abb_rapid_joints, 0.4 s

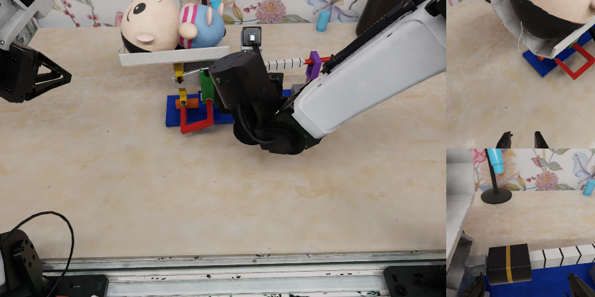R joints 54 111 52 32 53 22, 372 -19 106, 96 -3 -27, -3 -100 1, 74. L joints 15 57 50 -47 35 38, 269 277 200, 62 -42 -66, -57 -82 -1, 21. Camera -111 36 481, 63 -1 -77, -2 -100 -1
T_ROB_R: MoveAbsJ [54.3,111.5,52.3,31.9,52.9,22.1], vmax, fine, tool0;
T_ROB_R: g_MoveTo 74.3;
T_ROB_L: MoveAbsJ [15.1,57.0,50.3,-46.8,35.3,37.8], vmax, fine, tool0;
T_ROB_L: g_MoveTo 21.2;

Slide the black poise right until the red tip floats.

T_ROB_R: MoveAbsJ [54.4,111.5,52.4,31.9,52.5,22.3], vmax, fine, tool0;
T_ROB_R: g_MoveTo 74.0;
T_ROB_L: g_MoveTo 21.6;
